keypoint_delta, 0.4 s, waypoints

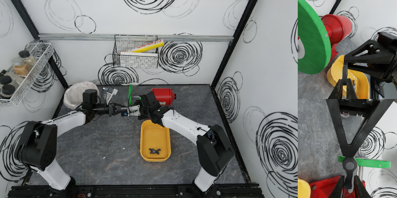R -68 675 513, -54 59 60, -10 -75 65, 17. L -123 674 505, 94 23 23, 33 -65 -69, 8. Camera 883, 1 76 64, 100 -1 0

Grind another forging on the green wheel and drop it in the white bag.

R498539518497512474502545459 L499545506497513501502508484
